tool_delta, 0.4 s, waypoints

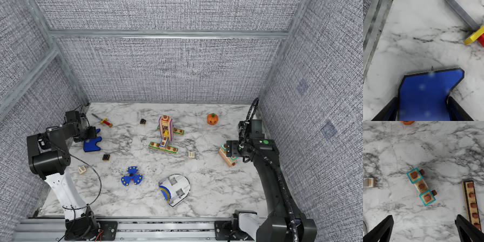R 253 696 415, -1 87 49, 100 2 -2, 84. L -524 851 596, -14 87 48, 96 0 27, 66. Camera 869, 0 77 64, 100 -1 0

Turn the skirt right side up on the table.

R496457494511521517501 L510533442490510493459
